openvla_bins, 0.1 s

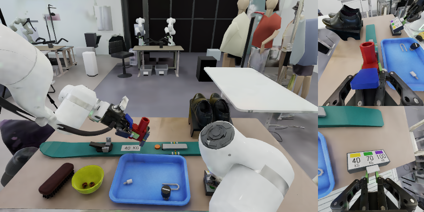R 238 269 589, 35 63 69, 93 -18 -31, 20. L -100 120 798, 81 51 30, 4 47 -88, 45. Camera 590, 0 -88 -47

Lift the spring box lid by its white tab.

129 119 131 120 122 134 18 128 128 128 128 128 128 16
